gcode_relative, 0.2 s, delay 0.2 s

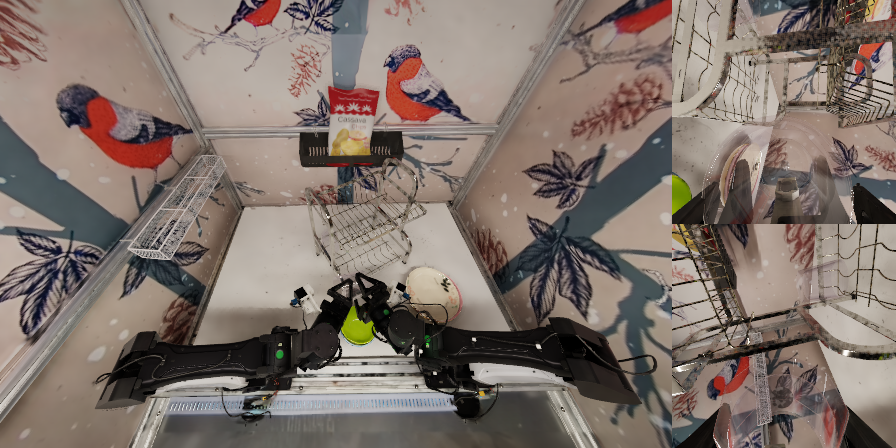R 199 1 223, 84 52 -12, -20 10 -97, 72. L 171 39 236, 86 -47 -21, 15 -17 97, 90. Camera -48 62 797, 64 0 -77, -1 -100 -1

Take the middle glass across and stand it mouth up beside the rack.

T1 G91 G1 X0.0 Y0.0 Z0.0 A0.0 B0.0 C0.0 S31.3
T2 G91 G1 X4.6 Y-0.2 Z-1.1 A0.0 B0.0 C0.0 S90.4
